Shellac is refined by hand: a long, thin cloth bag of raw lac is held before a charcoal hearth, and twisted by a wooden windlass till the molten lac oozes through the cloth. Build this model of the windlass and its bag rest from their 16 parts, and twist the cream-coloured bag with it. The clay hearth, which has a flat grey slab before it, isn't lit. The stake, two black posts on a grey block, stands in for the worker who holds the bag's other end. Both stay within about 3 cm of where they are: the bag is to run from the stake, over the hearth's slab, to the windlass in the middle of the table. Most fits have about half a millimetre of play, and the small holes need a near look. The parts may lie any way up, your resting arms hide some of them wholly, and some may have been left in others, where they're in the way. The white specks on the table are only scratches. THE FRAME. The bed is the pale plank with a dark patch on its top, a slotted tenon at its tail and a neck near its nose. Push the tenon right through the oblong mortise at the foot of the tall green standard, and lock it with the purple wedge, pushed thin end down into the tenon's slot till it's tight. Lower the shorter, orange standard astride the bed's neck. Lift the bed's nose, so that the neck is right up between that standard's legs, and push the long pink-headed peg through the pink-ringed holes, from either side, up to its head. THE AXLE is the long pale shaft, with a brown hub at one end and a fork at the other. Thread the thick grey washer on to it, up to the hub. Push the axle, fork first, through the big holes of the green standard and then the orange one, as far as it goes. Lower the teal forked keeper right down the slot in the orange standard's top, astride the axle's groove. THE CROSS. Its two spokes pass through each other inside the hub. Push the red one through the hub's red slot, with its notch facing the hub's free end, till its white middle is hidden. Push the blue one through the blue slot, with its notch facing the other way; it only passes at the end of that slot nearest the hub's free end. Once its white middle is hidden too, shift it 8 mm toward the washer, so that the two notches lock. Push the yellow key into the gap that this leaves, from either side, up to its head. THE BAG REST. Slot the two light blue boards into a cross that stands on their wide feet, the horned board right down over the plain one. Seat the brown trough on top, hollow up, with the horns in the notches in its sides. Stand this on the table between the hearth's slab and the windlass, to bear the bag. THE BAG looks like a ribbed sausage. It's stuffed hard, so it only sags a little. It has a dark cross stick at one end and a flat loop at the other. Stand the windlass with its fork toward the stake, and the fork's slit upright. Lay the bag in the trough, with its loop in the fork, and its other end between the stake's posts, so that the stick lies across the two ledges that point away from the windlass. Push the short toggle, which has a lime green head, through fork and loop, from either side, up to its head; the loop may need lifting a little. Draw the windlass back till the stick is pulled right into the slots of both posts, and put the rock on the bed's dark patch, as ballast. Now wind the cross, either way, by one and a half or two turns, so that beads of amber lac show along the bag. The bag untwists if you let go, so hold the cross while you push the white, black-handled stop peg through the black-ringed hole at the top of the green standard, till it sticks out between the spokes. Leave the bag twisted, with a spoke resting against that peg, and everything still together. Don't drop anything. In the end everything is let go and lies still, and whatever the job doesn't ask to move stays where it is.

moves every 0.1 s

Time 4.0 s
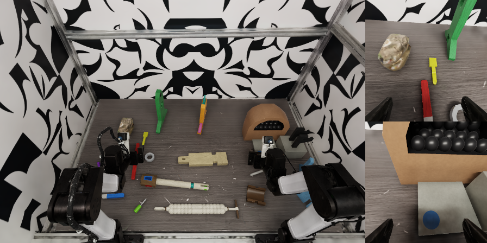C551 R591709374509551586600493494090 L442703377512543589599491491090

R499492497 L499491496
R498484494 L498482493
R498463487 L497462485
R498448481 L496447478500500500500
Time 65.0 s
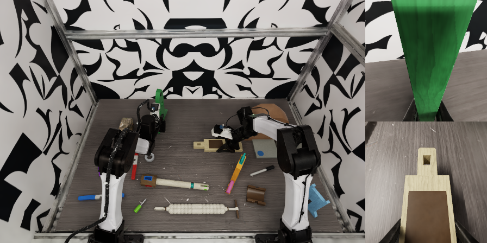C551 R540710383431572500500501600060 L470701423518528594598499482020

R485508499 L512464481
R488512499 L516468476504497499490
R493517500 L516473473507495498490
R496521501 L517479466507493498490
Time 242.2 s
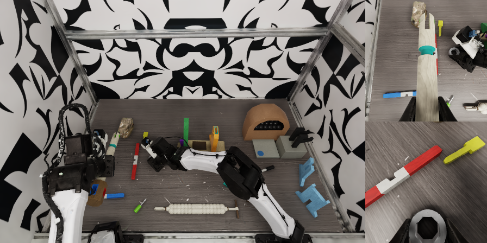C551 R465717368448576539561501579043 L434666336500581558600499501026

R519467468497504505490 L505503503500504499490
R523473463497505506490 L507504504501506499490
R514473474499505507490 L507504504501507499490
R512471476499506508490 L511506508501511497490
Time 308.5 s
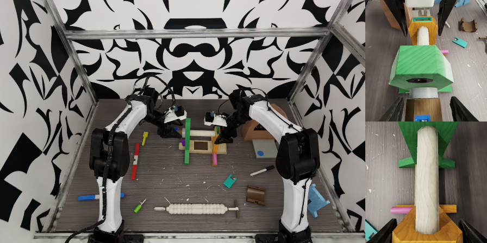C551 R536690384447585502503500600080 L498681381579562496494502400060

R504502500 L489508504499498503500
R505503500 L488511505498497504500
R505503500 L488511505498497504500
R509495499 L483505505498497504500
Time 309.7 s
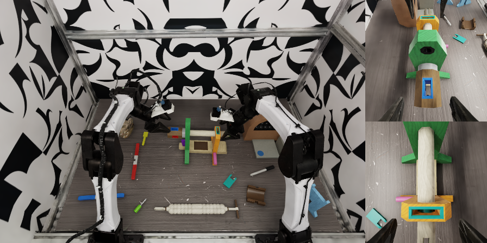C551 R542683384448585501504501600080 L485674383578563500498503400060

R502491499 L502509500497501502500
R501491500 L501507500
R501492501 L501505500
R501493501 L501501499
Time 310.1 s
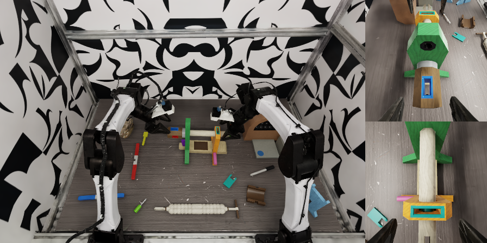C551 R542683384448585501503501600080 L485677383577564498497500400060

R501494500
R501495500
R501495500
R501497500
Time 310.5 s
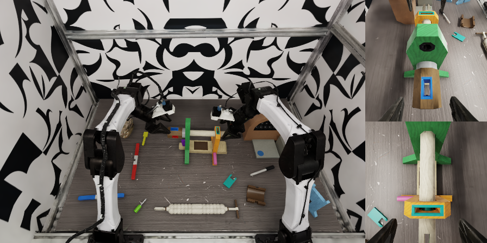C551 R542681383448585502503500600080 L486676383577564498497500400060

hold
hold
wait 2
R500499495501497497500
R499496489502494494500
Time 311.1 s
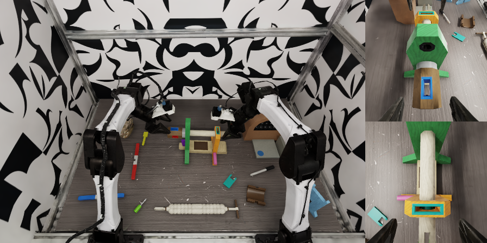C551 R542681383449586502502499600080 L486676383577564498497500400060

R500490478504489490500
R500484470506485486500
R501481464507482484500
R504482462507481482500
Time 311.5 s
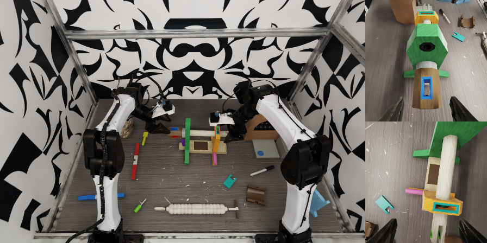C551 R541675375459591501488493599080 L486676383577564498497500400060

R507489463506481481500
R509495464506481480500
R510505464506481479500
R511513462505481478500
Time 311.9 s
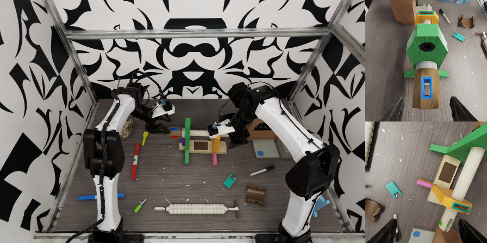C551 R541671364475597504467488593080 L486676383577564498497500400060

R511526464504482478495
R510534468505482479495
R508531480504487485495
R506533486506489487495
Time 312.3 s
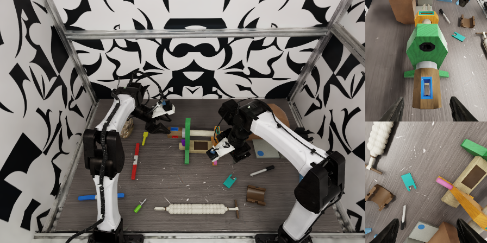C551 R543678352492600504449493586073 L486676383577564498497500400060

R504535489507489488495
R504540485507489487495
R502541484507487488495
R502541486508488488495
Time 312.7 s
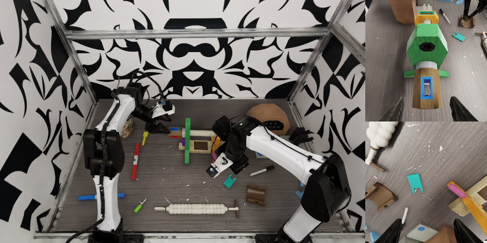C551 R544690345504600508438496578066 L486676383577564498497500400060

R502538488508489489495
R501527494506492492495
R501523496506493493495
R502521496505494494495
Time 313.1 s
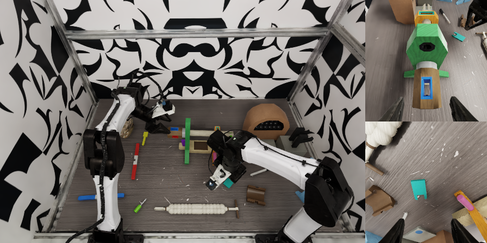C551 R544697341510599514431497572059 L486676383577564498497500400060

R503522492504494493495
R502520492503494493500
R502517494503495494500
R503516495502496495500
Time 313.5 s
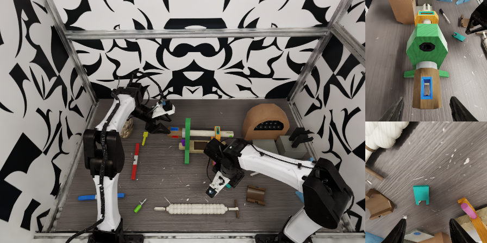C551 R544702339513598518427498568056 L486676383577564498497500400060

R504515494501497495500
R505514494501497495500
R505514493501497495500
R505514493501497495500
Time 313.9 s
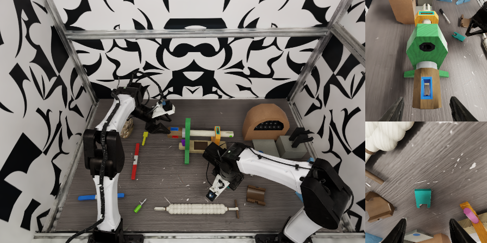C551 R544704338515597519425498566056 L486676383577564498497500400060

R504511495500498496500
R504509497500499496500
R504507497500499497500
R504507497500499497500
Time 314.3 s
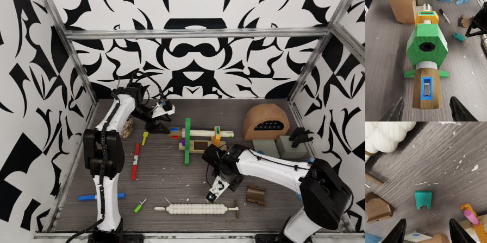C551 R544705338515597520425498566056 L486676383577564498497500400060

R504508496499499497500
R505508496499499496500
R504507496499499497500
R503505497
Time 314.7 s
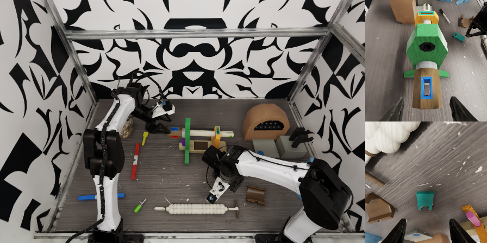C551 R545706337517596521424499565056 L486676383577564498497500400060

R502504498
R501503500
R501502500
R501502500
R501502500
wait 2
